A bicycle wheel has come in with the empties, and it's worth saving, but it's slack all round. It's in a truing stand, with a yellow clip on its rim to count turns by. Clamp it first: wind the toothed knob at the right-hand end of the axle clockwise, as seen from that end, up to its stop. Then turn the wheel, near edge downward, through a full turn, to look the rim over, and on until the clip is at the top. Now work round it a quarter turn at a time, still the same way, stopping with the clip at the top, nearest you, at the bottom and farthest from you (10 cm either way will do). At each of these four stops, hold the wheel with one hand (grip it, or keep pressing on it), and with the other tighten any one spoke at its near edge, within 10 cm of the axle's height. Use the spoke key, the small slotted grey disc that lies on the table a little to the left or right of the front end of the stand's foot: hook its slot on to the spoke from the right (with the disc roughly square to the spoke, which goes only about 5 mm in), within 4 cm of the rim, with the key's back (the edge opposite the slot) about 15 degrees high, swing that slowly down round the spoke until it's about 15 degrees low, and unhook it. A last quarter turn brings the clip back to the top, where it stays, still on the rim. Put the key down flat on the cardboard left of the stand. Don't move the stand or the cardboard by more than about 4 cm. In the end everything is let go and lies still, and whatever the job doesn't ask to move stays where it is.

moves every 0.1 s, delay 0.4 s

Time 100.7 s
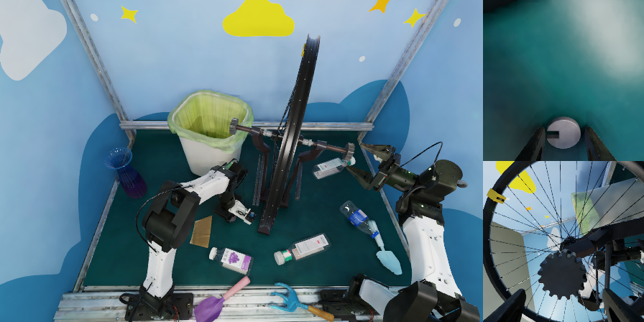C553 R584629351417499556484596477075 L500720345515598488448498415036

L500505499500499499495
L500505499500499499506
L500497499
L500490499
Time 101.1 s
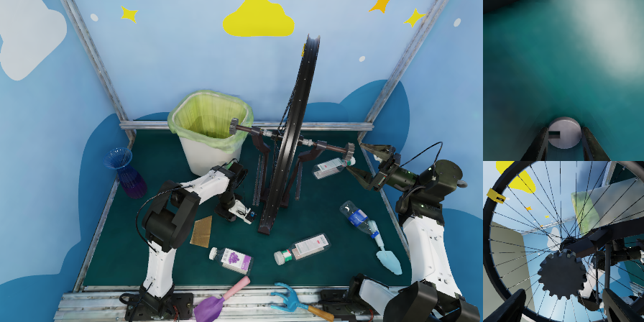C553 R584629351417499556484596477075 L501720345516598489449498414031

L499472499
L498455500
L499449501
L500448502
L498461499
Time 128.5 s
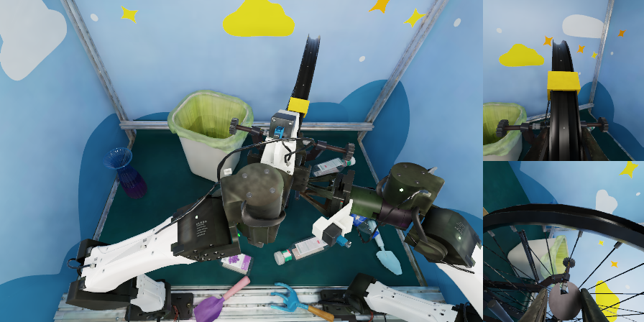C553 R539613318413523543484403521032 L527581325538494592592489462029

L485554478505499496500
L488557484504499497500
L491561487504500498500
L494562493503500499500
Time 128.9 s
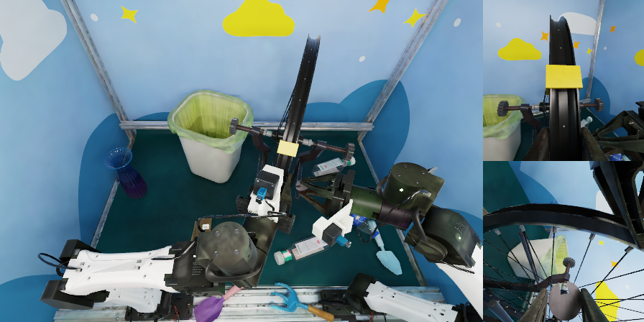C553 R539613318413523543484403521032 L524598313541489591590491458029

L497564497504501499500
L500564503504502500500
L503564507504502500500
L505561513504503501500
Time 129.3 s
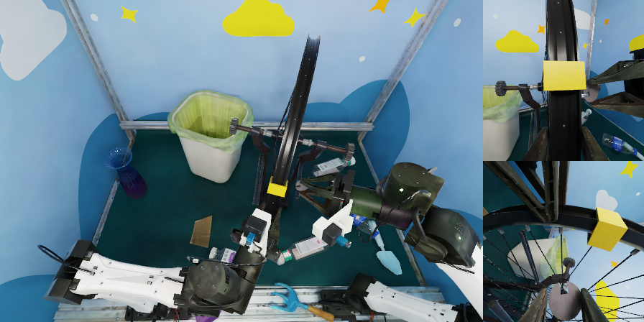C553 R539613318413523543484403521032 L522618306544485589589494455030

L507557517505503500500
L508549519504504500500
L508541520504504500500
L506527514504504501500
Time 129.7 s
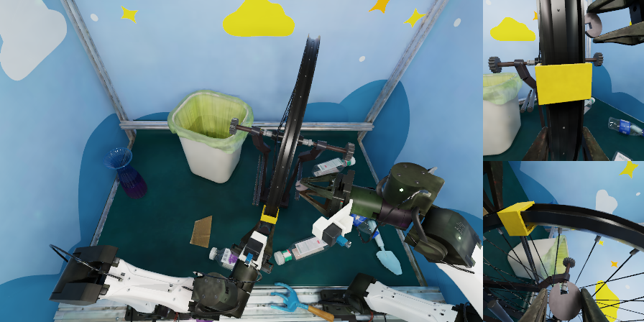C553 R539613318413523543484403521032 L522642307545485588589502455030

L504519509503503502500
L501507502503503501532
L499502498503503501532
L494495492502501500518
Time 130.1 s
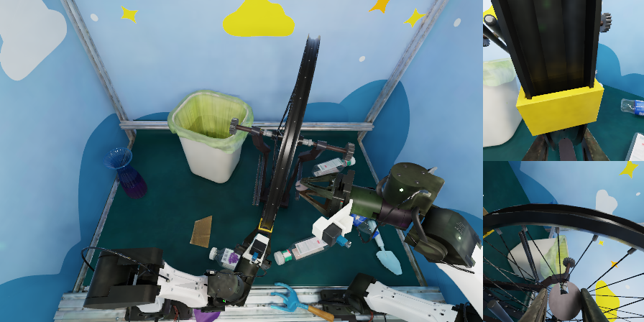C553 R539613318413523543484403521032 L525663315544488589590510457030

L490491488502499499500
L482478475501497499500
L474466464501495498500
L471448458500495497500
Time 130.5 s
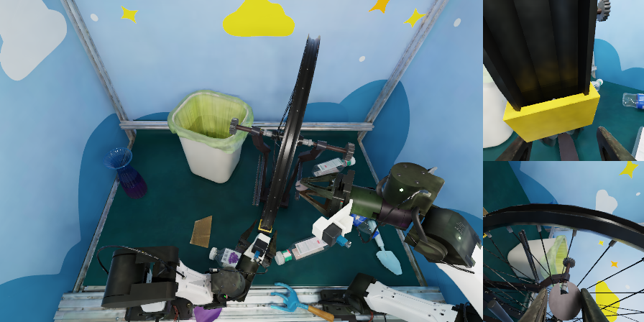C553 R539613318413523543484403521032 L526667317546488588589513456061

L472441459498494498500
L480431470497494499500
L488424480497494500500
L493423493497495502500
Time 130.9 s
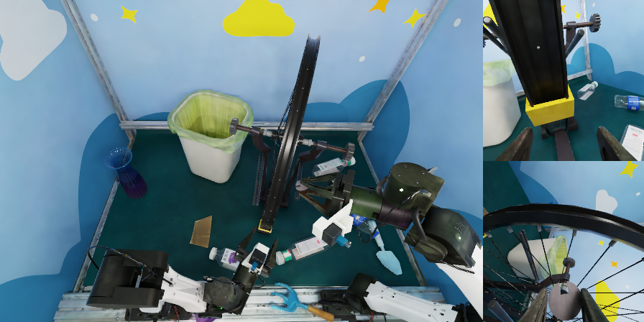C553 R539613318413523543484403521032 L524661307548486587588511453061

L498427498498496506500
L503432504498497508500
L506437508498498509500
L509446514498499510505
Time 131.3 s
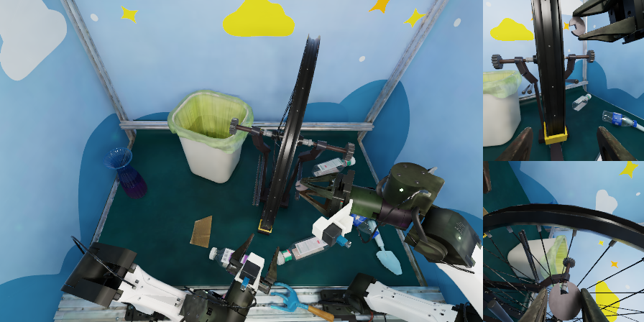C553 R539613318413523543484403521032 L520637296545485588589499454061

L509453519498499510505
L510455524497500509505
L514455526497501508500
L519455532496502507500
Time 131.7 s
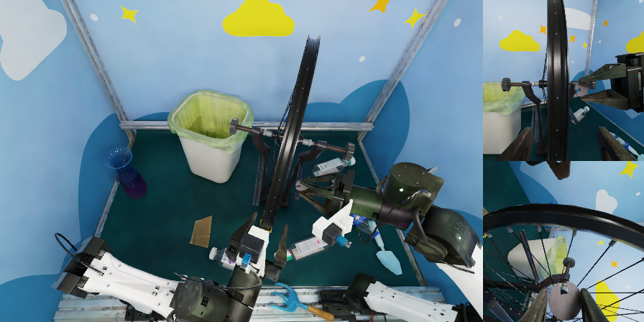C553 R539613318413523543484403521032 L520610298541488590590491458062

L522458537496502507500
L522472541496502507500
L522485541496503507500
L522501535496504509500
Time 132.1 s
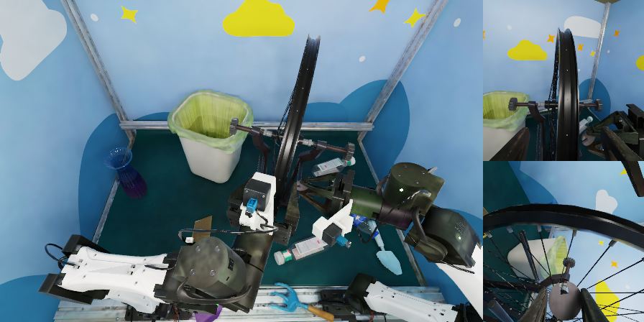C553 R539613318413523543484403521032 L520588308536491593592487463067

L521505530496505508500
L516507519497505506500
L510505513498504504500
L505502504499503503500
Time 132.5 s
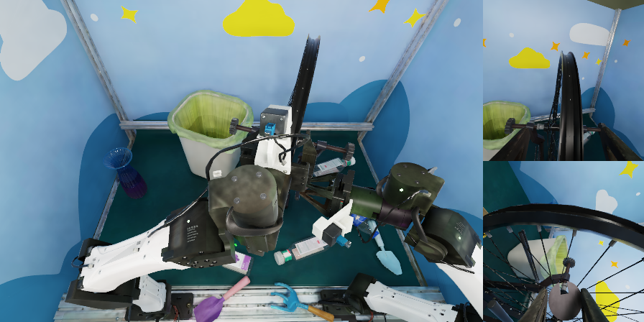C553 R539613318413523543484403521032 L524574324532494595593484468067

L501498500
L499496498
L498497499
L498496499
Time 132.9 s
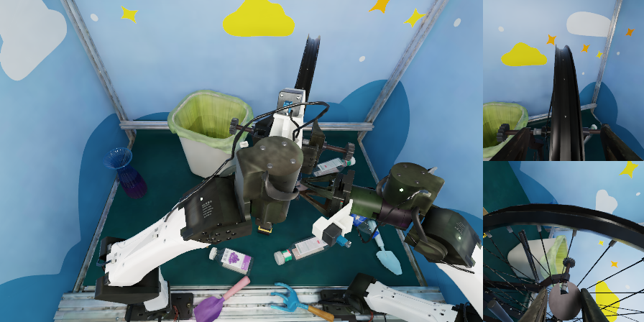C553 R539613318413523543484403521032 L529576332534499594593488466067

L498495499
L498496499
L498495499
L498496499
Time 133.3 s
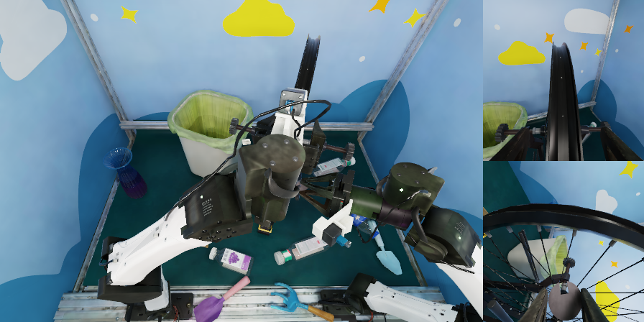C553 R539613318413523543484403521032 L530576332536501593593489465067

L498496499
L499497500
L499497500
L499498500
L499498499
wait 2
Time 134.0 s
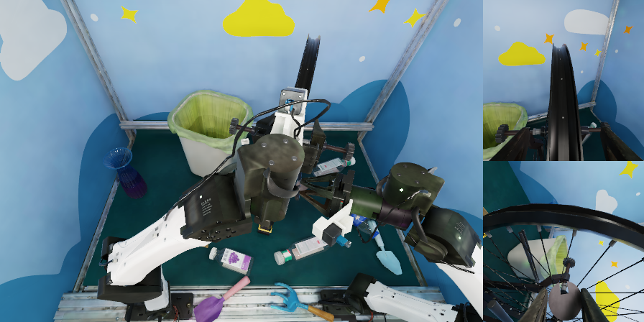C553 R539613318413523543484403521032 L530576332536500593593489464067

hold
L499500500500500499471
L500499500500500499471
L500500499500500500472
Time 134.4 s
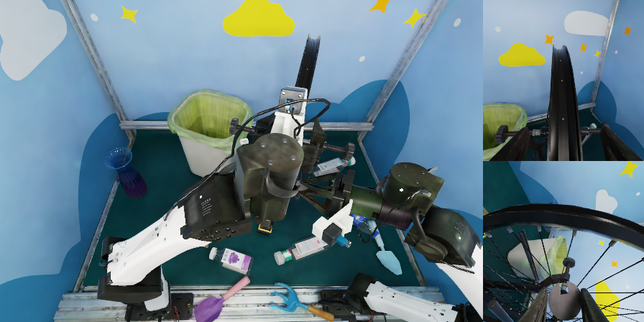C553 R539613318413523543484403521032 L530575332536500593593489464067

L500501499500500500487
L500501500500500500493
hold
hold
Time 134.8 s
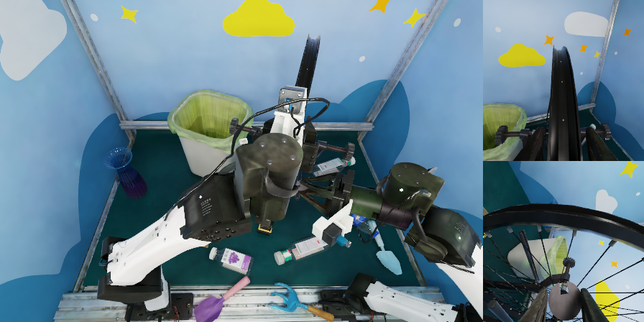C553 R539613318413523543484403521032 L530575332536499593593489465036

hold
L499499498501501499500
L498498496502500497500
L494501489503500495500
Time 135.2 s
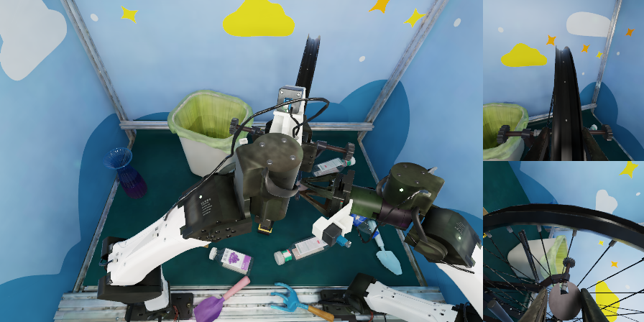C553 R539613318413523543484403521032 L529575332534499594593489466029

L490503483504499494500
L486513474505499494500
L483519468505498493500
L482529465505499493500
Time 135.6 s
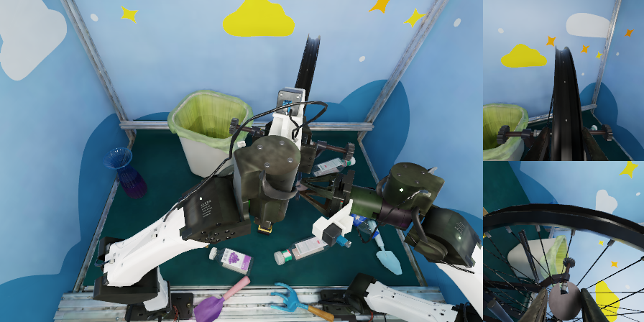C553 R539613318413523543484403521032 L529575331535498594593489465029

L482535466504499493500
L484540470504499493500
L485542473504500493500
L487545477504501493500
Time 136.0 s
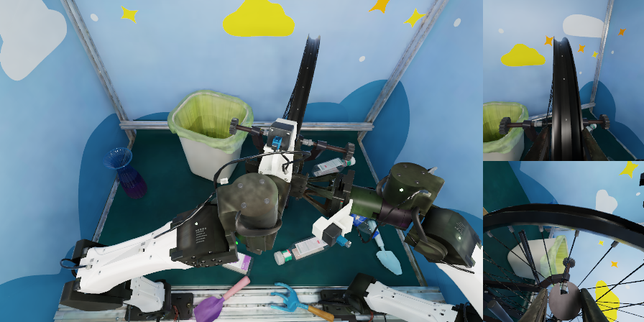C553 R539613318413523543484403521032 L526584322537493593592491463029

L489548480503501494500
L492551485503502495500
L494553489503502496500
L497555494502502496500
